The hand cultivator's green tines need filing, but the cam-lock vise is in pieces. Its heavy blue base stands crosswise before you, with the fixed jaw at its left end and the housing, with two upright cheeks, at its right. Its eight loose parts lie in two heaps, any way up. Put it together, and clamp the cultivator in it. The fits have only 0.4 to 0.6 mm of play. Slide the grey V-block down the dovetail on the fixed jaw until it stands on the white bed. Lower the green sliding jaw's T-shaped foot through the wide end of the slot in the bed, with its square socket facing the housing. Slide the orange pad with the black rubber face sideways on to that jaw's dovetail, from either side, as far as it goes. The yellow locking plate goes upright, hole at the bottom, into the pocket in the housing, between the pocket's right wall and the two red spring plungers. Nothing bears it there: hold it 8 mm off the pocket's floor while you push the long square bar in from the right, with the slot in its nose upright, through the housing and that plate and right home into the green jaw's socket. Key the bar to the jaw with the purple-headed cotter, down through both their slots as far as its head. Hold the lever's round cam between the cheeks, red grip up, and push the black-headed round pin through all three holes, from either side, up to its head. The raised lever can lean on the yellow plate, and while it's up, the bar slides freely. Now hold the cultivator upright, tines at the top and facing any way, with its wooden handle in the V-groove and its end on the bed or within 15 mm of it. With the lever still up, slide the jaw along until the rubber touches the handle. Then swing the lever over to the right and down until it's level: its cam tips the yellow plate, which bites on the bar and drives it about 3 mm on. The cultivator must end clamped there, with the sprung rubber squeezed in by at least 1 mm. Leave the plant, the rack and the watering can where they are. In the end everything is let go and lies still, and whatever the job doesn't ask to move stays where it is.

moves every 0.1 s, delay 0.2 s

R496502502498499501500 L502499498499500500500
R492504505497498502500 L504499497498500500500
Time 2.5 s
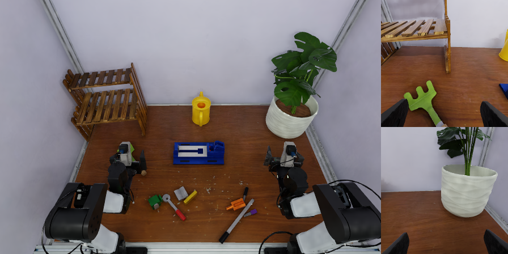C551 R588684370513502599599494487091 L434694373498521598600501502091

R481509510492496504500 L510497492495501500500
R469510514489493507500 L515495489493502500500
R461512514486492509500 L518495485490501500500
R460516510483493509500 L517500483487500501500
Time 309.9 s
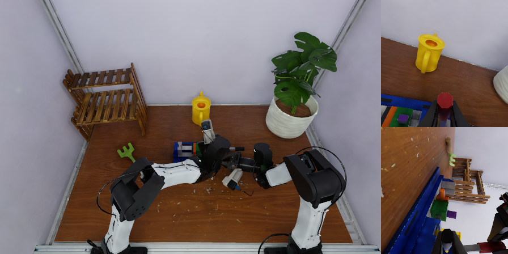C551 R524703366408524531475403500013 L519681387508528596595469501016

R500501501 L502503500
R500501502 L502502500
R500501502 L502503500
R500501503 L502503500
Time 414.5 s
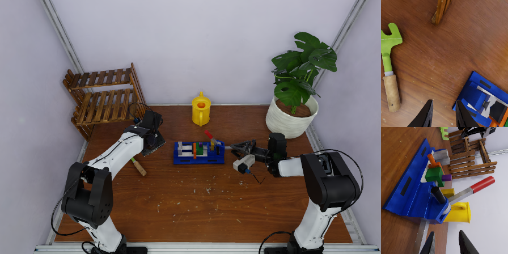C551 R540697377413526543486405529030 L455695381496589546583477551029

R502504476473503508500 L467525487477499496500
R503505476472503508500 L466525485475499496500
R502505476474502508500 L470523486477499496500
R503504476472503509500 L469524484477498496500
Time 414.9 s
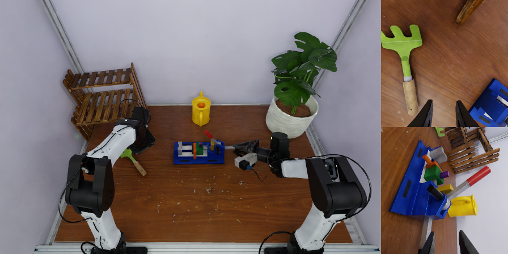C551 R542695376416529545493411545030 L444700381496595531580484557029

R503504475470504509500 L470523481476498495500
R501505475474502508500 L480518483480499495500
R501504475473503508500 L484516483483500496500
R502504475471504509500 L490513482485500496500
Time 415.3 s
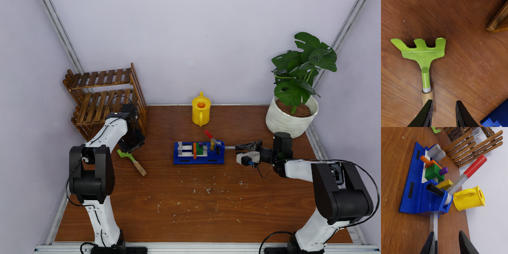C551 R545694375419534547503421562030 L431706382498599515577493564029

R504503475468506510500 L495511485487501496500
R504500475467507511500 L499510487489501497500
R504498476467507511500 L499509486491500497500
R503497476467507512500 L500507487491500497500
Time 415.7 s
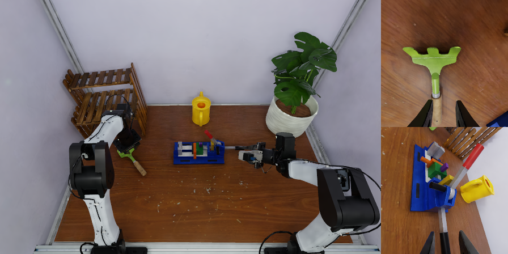C551 R548694373421540547511434574030 L429707381498600509577495564029

R503496476467507512500 L500508488492500497500
R503497475466508512500 L500507488492500497500
R502497475467507512500 L500507489493500498500
R501496476470507511500 L500504492495500498500
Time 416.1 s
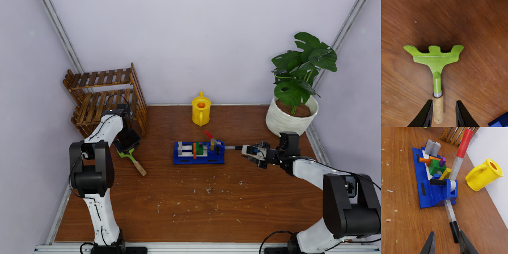C551 R551693371424546547525454585030 L429708380499600506577497564029

R499497477473505511500 L501501496
R498496477475504511500
R498495477476504511500
R497494479479503510500
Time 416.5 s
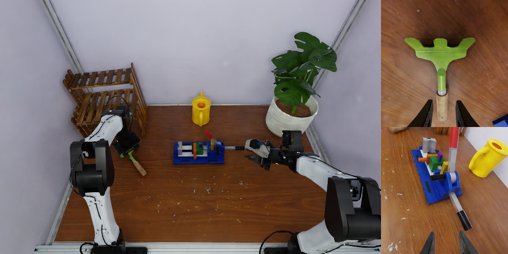C551 R554693368427553544537477590030 L429709377501600501577498564029

R495494479482501509500
R494493481485500509500
R493494482488499509500
R493493484490498508500
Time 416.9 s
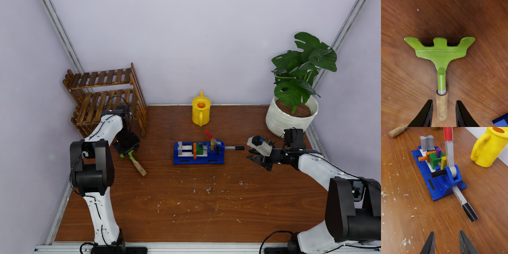C551 R556693367428556541543489590030 L429709377502600501577498564029

R492493485492498508500
R491492486494497508500
R491493486494497508500
R491493486495497507500
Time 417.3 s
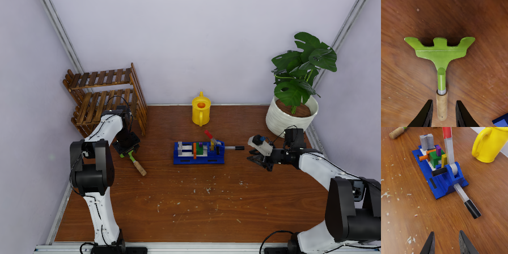C551 R556693366428557540544493589030 L429709377502600501577498564029

R491493487495496507500
R492494489496496507500
R493496492497497506500
R495496495499498504500
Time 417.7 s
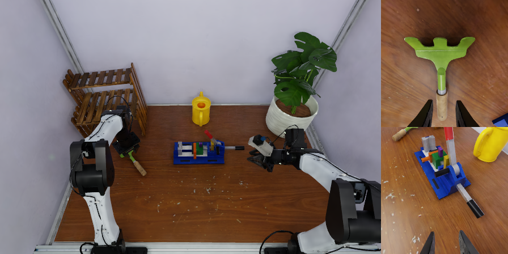C551 R555692364427557538544498590030 L429709377502600501577498564029

R497497498
hold
hold
hold
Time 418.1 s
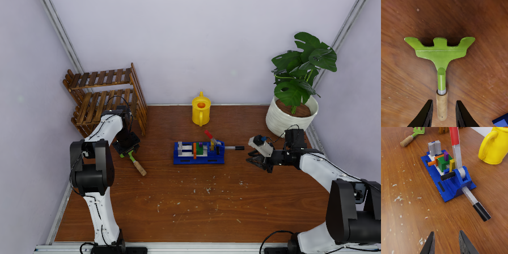C551 R554691363424554536543500590030 L429709377502600501577498564029

hold
L499505500
L498510499500499501500
L497518498
R501502500 L497523495
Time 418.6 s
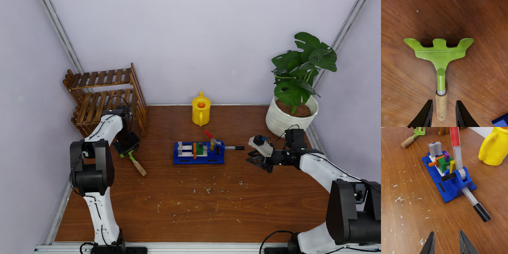C551 R554691363424554536542500591030 L429709378501600502577498564029

L497524494498498501500
L497518495
L498514497
L498512497
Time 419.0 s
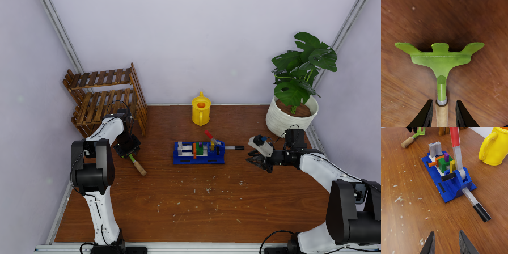C551 R554691363424554536542500591030 L429714377502600501577498564029

L498514497
L498515495
L498513495
L498512495
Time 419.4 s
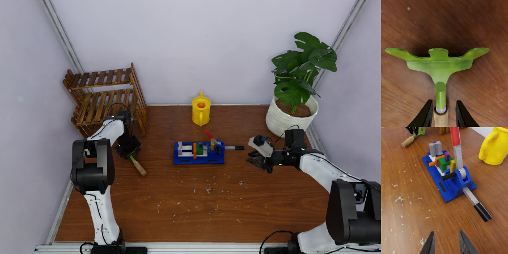C551 R554691363424554535542500591030 L429717378501600502577497564029

L498511495
L498510494
L498508494
L498506494
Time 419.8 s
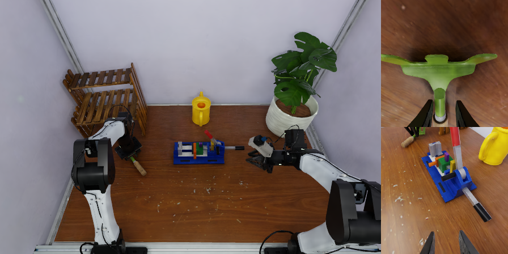C551 R554691363424554536542500591030 L429719378501600503577497564029

L498506494
L498505494
L498505494
L498504494
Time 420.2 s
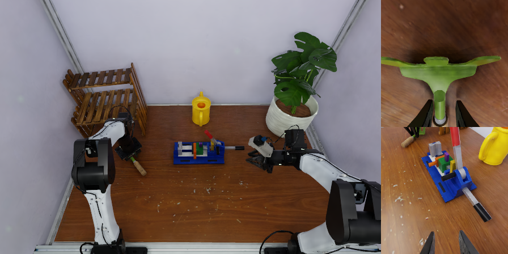C551 R554691363424554536542500591030 L429720378501600503577497564029

L499503496
L499502498
L500500499
hold
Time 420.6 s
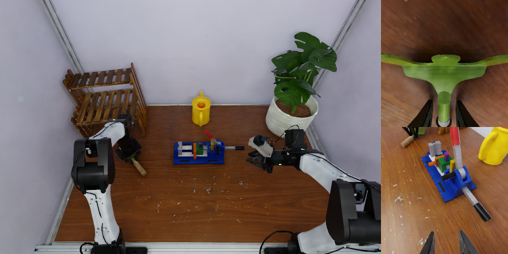C551 R554691363424554536543500590030 L428721377501600501576499565029

hold
L500500500500500500471
L500500500500500500471
L500500500500500500488
L500500500500500500489
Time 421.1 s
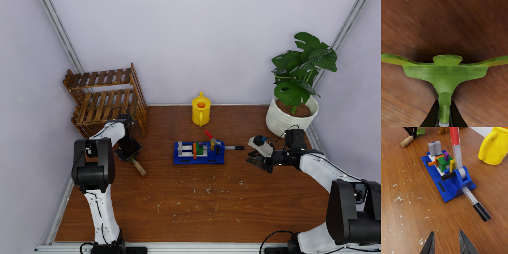C551 R554691363424554536543500590030 L428721376500600501576499565012

L501500500500500500489
L500492500
L500484500
L500477500
L500470501
L500473503
L500478502
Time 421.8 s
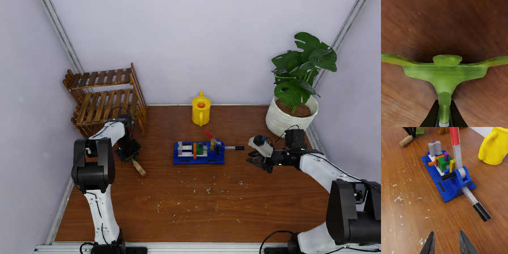C551 R554691363424554536543500590030 L428720376500600499576500565012

L500481501
L500482503503500500490
L500482504504500500490
L500482505504500500490
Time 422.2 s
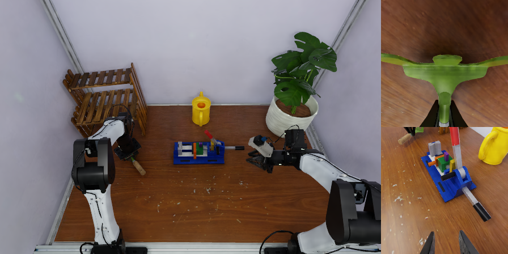C551 R554691363424554536543500590030 L428718375500600497576501565012

L500483505504500500490
L500487504504500500490
L500494502
hold
